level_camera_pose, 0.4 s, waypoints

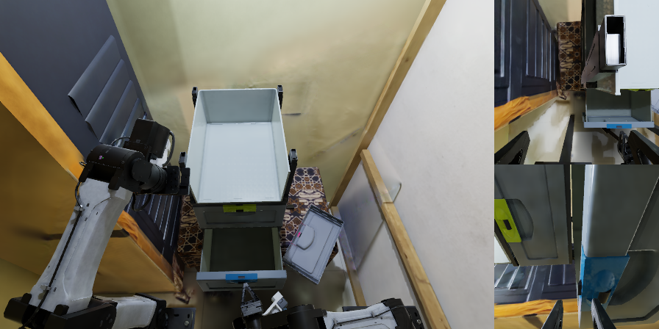R -14 916 205, -25 5 97, 2 100 -5, 29. L -214 545 370, -2 89 45, 100 2 1, 95. Camera 1103, -1 78 62, 100 1 0
R497729301475505597502600495029 L447636343498589545600502501095

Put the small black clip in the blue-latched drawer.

R509712314460527588537592488028
